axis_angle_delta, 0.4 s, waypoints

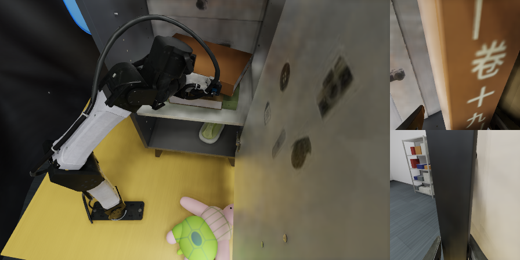R -149 -154 488, -45 90 0, 90 45 0, 28. L 294 22 453, 85 -30 -44, -39 21 -90, 71. Camera -165 -6 834, 55 2 -84, 0 -100 -2

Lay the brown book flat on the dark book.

right position: -0.3 -0.1 -0.3; rotation: 0.05 -0.89 -0.45 0.9; gripper: 0.0
left position: -6.1 2.3 0.2; rotation: -0.68 0.48 -0.56 5.4; gripper: 7.2
